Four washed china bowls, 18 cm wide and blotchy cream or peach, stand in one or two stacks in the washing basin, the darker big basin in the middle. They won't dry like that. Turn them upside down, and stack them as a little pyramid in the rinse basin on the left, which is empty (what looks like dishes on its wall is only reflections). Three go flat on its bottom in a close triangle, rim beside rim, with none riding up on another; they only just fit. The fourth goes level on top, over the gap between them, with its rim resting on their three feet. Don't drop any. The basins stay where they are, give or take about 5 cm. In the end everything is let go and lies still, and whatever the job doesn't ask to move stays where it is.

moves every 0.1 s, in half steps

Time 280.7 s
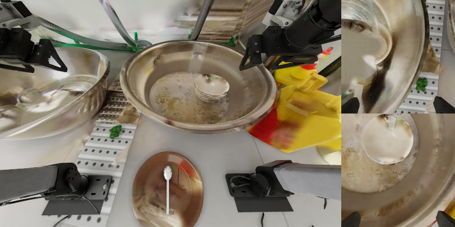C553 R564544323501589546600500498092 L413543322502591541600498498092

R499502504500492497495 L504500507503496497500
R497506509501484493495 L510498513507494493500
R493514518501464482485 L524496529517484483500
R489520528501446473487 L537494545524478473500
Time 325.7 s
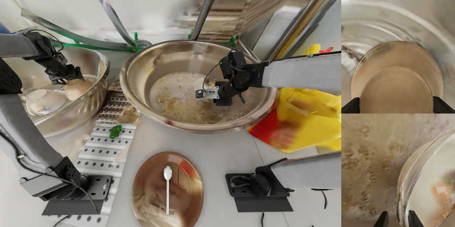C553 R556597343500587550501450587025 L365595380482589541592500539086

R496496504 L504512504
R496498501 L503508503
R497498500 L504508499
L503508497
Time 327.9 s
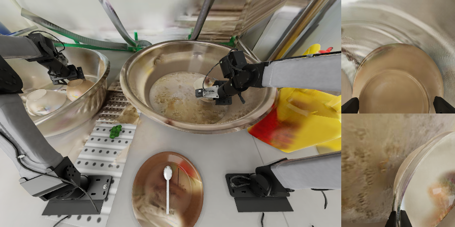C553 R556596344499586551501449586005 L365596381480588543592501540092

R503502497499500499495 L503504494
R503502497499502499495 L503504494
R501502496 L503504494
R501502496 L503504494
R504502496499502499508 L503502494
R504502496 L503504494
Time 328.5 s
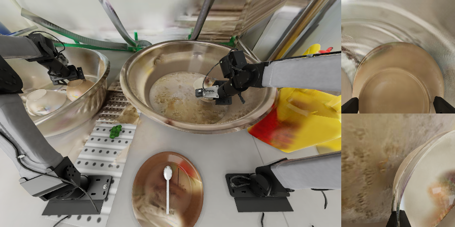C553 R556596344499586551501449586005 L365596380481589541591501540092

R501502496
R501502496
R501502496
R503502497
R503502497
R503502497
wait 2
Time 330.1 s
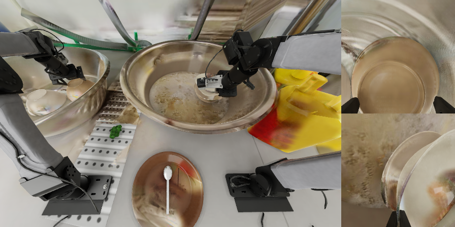C553 R554584344497588547509454588004 L368594379485591539591497541092

R350342583544510593496 L596336501539490482500
R326336587545508608496 L617310497551486477500
R315328587544504618496 L630312481555486470500
R312318588543500622496 L630328478557484464500
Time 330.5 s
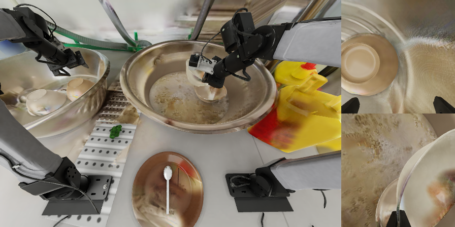C553 R534573350468578554535457583004 L387573375494585553588479543092

R317318576538492621496 L625348469555484458500
R325318562537486617496 L623354466553486457500
R337320542534478611496 L622356460553488451500
R346322523534472608496 L622354454553492448500
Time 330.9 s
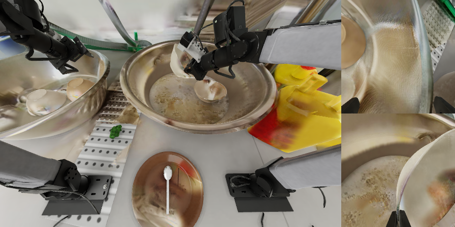C553 R514564355439556556554476581004 L408559366509574567578453542092

R357332501530464604496 L628358446552494441500
R368340481527460599496 L631358440550498437500
R379346461523452592496 L633362429546502430500
R389342445522448589496 L635364422543506424500
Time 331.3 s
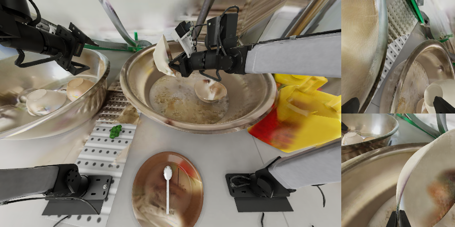C553 R497557353418532547550502586004 L428546353529557576558426533092

R403342431524444585496 L626370411538512420500
R417346419525444577496 L623376402534516419500
R434358419526446568496 L606390416527516426500
R448366419529450559496 L597400435525516435500
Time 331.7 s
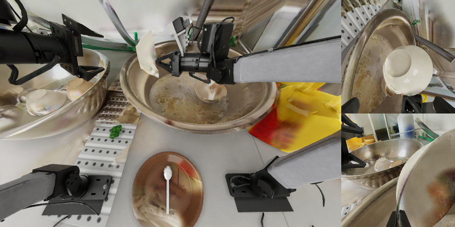C553 R486550344405510530531522592004 L447536337553537577529407524092

R464380431533458549496 L573416474522510452500
R477392441535466542496 L557432502519506466500
R485402452536474535496 L534438519521500478500
R490412459536480529496 L522446529521496487500
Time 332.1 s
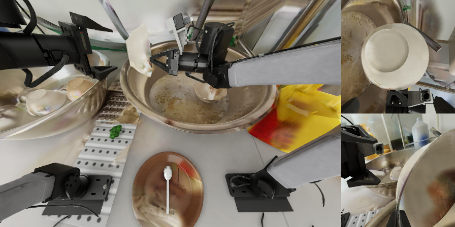C553 R483545340402499519518527595004 L456534336562528573516404523092

R492418465537484525496 L509452525521494493500
R493424470537488522496 L503450520523494494500
R493428473536490521496 L497446514524492495500
R494430475537490519496 L495448511523492497500
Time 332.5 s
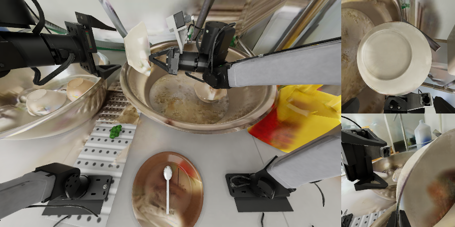C553 R482544338402496518516527595004 L458534338563526573514404522092

R494432475537490519496 L493452510521492495500
R497434477536492518496 L493454510520492497500
R498438484531494517496 L493454510520492497500
R503446491527498515496 L493458507518494498500
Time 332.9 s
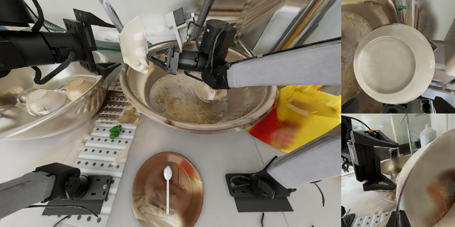C553 R481541336401493513511522597004 L458532338562524575513403519092

R503452497524500512496 L496464504516496498500
R503460500520502511496 L497472500510498498500
R501468501517502508496 L497478497507500498500
R503474503511502505496 L500484494
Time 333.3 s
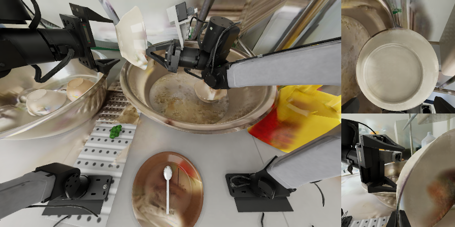C553 R482537335401488511510515598004 L457530339561520577513402516092

R500482503507502504496 L500486494
R500492503 L500488497
L500492497
R500504503 L501494499
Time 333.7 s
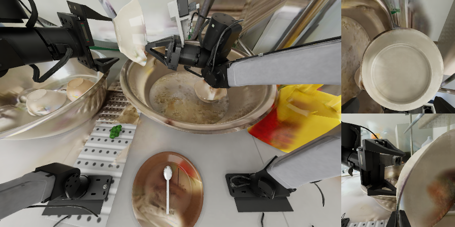C553 R482535335402485511510511599004 L457529339561519577512402515092

R500504503 L500494500
R500504503 L500494500
R500504503 L500496500
R500504503
R500504503
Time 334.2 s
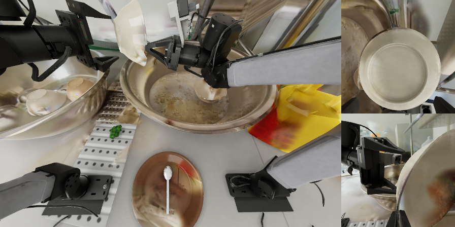C553 R482535335402485511510511599004 L457528339561519577512402514092

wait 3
R500502500 L503504503500500500500
R500502500500498500496 L506504508501498499500
L509504520503498494500
L513508530504498493500
L510512530501498493500
L506520531
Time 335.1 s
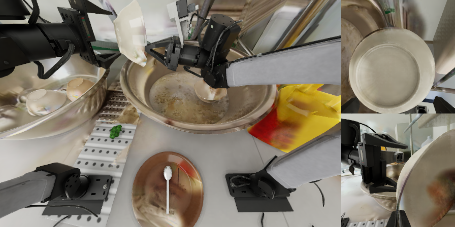C553 R481535336402486511510512599004 L458526341562515577510401511092

L502522530
L500522531
L498522531
L496518527
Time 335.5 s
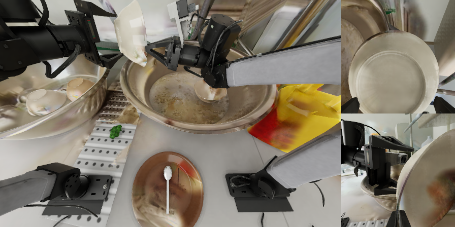C553 R481535336402486511509512599004 L459528344561515577509401512092

L492512528
L493506521
L496504518
L499504516
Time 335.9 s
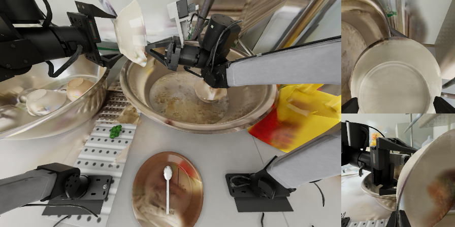C553 R481535336402486511509512599004 L458529346560516578509401513092

L500502514
L500502511
L502502510
L500502508
